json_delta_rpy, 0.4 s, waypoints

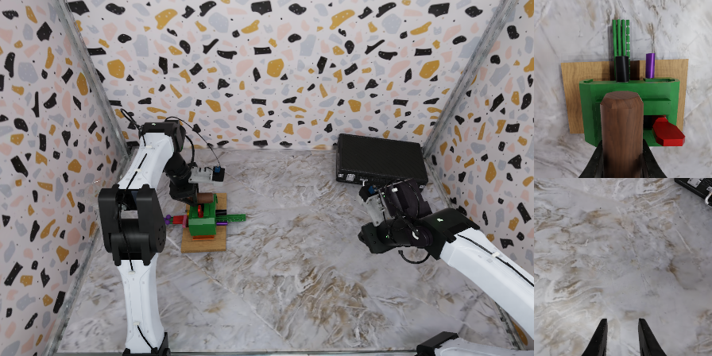R 276 -189 174, 48 20 -85, 39 -92 1, 28. L 429 266 120, 1 -27 -96, -100 -4 0, 30. Camera -136 88 848, 66 -4 -75, -2 -100 3

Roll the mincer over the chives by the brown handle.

{"right": {"position": {"x": 0.0, "y": 0.0, "z": -0.2}, "grip": 0.29}, "left": {"position": {"x": 1.3, "y": -0.4, "z": -2.5}, "rotation": {"roll": -0.3, "pitch": 0.1, "yaw": 0.4}, "grip": 0.00}}
